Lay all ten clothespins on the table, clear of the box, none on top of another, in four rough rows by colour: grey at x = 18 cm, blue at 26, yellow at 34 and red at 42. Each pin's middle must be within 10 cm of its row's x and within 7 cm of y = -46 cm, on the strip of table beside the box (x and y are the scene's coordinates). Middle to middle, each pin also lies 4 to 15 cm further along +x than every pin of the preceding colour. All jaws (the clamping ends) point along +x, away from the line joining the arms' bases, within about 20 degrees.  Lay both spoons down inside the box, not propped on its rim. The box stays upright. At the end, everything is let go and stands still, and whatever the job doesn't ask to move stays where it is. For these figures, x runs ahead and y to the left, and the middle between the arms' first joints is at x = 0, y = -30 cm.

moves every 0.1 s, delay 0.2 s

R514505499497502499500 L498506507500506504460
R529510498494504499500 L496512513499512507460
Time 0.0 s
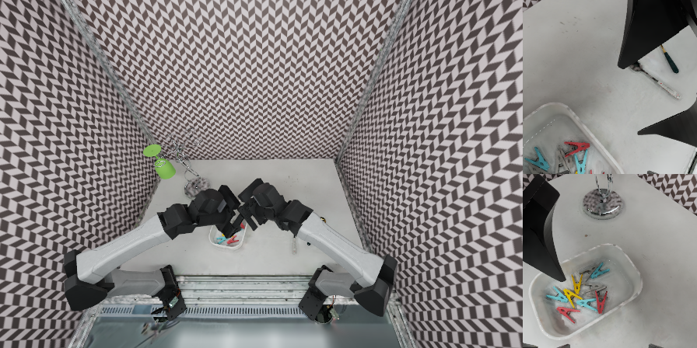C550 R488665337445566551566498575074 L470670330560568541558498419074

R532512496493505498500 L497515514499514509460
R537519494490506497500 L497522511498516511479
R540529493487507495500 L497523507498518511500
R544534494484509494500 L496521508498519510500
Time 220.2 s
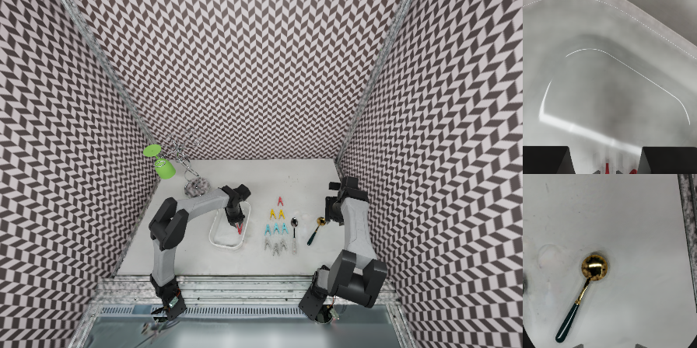C550 R573691338508596527598497481049 L465720348494599513594501535015

L501499501
L501499501
L501499501
L501499501
L501499501
L501499501
hold
L501499501
L501499501
L501499501
hold
hold
L501499501
L501499501
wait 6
L500499501501500500485
L500499501501500500485
hold
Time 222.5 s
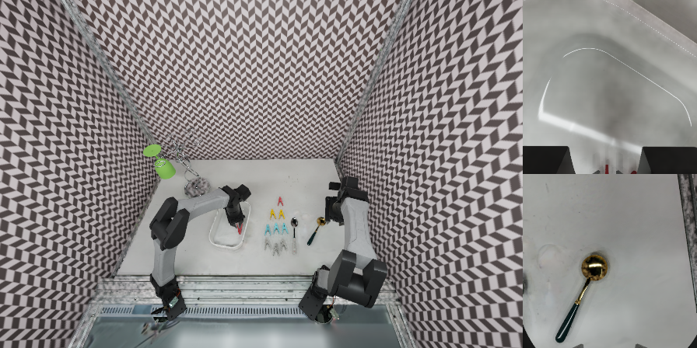C550 R573691338508596527598497481049 L465721348494599512594501535009

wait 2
L500485501503500498498
L501470502506500496498
L501455501508500493498
L501442501511500491498
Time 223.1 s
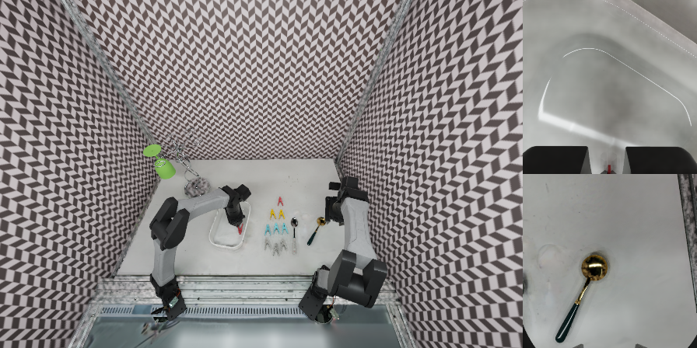C550 R573691338508596527598497481049 L465720348494599512594501535003

L500441500511500491498
L499449498510500492498
L498464497507500495498
L497473496504500496498
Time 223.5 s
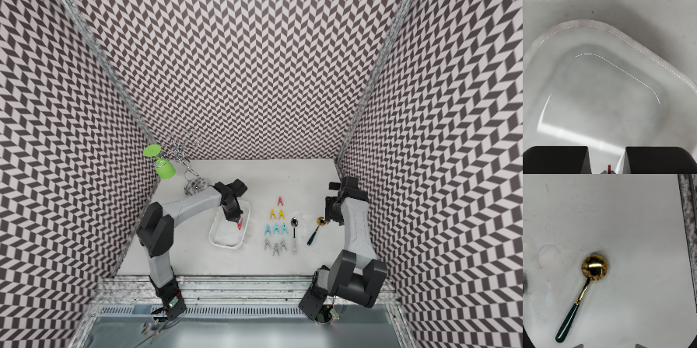C550 R573691338508596527598497481049 L466707349502598522593490535003

L497481496503500498498
L498485497502500498498
L498486497502500498498
L498486497
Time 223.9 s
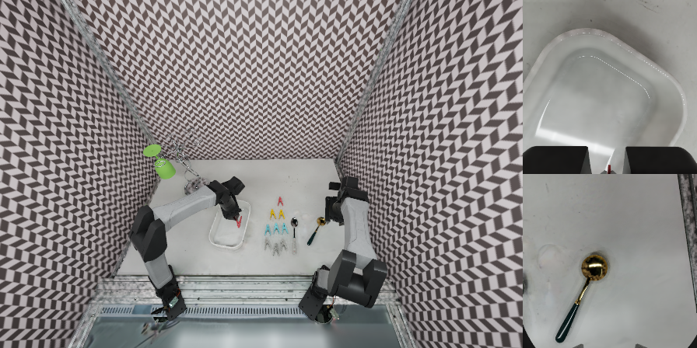C550 R573691338508596527598497481049 L466702348505597524593487535003

L498486497
L498486498
L499488499502500498498
L499493499
L500498500
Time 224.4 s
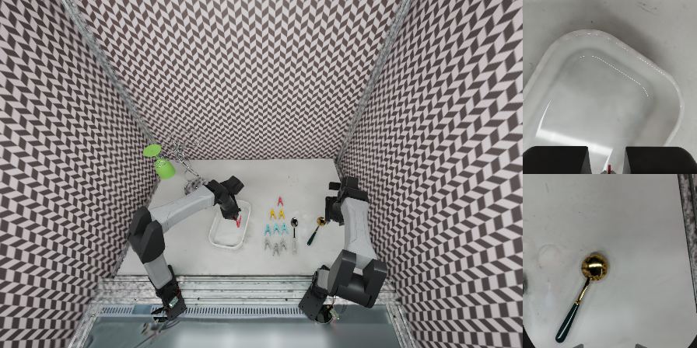C550 R573691338508596527598497481049 L466699348506596526593485534003

hold
hold
L508497505501508502498
L517493511501517503498
L524495515501523504498
